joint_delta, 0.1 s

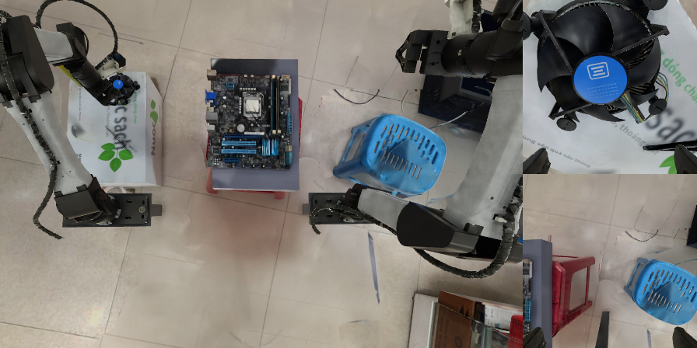R joints -13 78 98 -84 -7 -10, 275 -355 309, 45 1 -89, -2 -100 -2, 92. L joints 14 146 82 -30 -1 57, 374 410 -164, -6 0 -100, -68 -73 4, 92. Camera -5 -12 808, 12 -8 -99, -1 -100 8

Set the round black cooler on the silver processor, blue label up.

R500500500500500500501 L500498511512507503501
